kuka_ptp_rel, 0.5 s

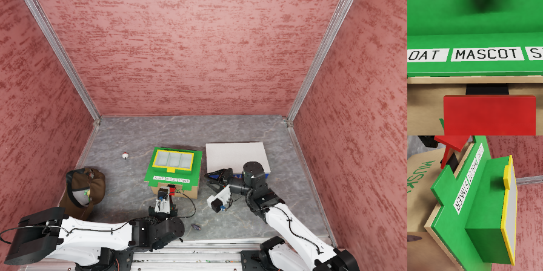R joints 23 57 30 6 -43 -93, 236 -80 199, 36 89 -29, 29 19 94, 33. L joints -78 77 30 -2 -67 -44, 201 77 127, 95 -7 -30, -9 -100 -4, 9. Camera -117 -56 892, 63 0 -77, 0 -100 1

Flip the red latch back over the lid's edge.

R: PTP_REL {A1 0.00, A2 0.00, A3 0.00, A4 0.00, A5 -0.09, A6 0.00}
R: GRIP(31.8)
L: PTP_REL {A1 7.00, A2 -0.87, A3 15.81, A4 -26.93, A5 17.40, A6 -5.04}
L: GRIP(9.8)
